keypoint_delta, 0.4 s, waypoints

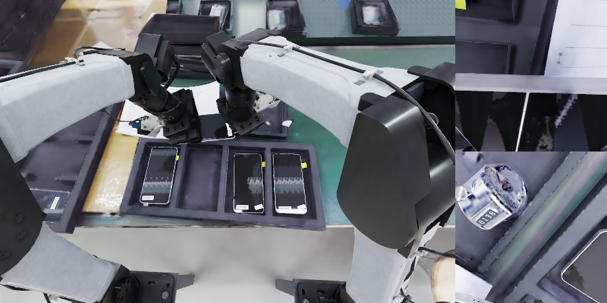R 18 454 319, 1 98 18, 53 14 -83, 7. L -95 452 322, 37 91 19, -14 -15 98, 76. Camera 551, -2 88 48, 100 3 0

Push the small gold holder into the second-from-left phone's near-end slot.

R498500503499499500491498512 L499500501500502485497498518
